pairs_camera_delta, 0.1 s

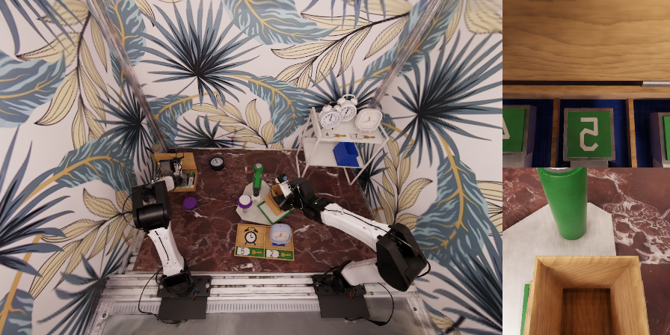R 134 130 869, -41 -5 91, 84 -41 36, 53. L -382 67 1036, -7 1 100, 100 -5 7, 20. Camera 887, 3 -62 -79

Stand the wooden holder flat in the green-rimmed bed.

R: position x=-16 y=+18 z=+10 rotation rx=+0.8 ry=-1.8 rz=-1.2 grip=-15 | L: position x=+0 y=+0 z=+0 grip=-14
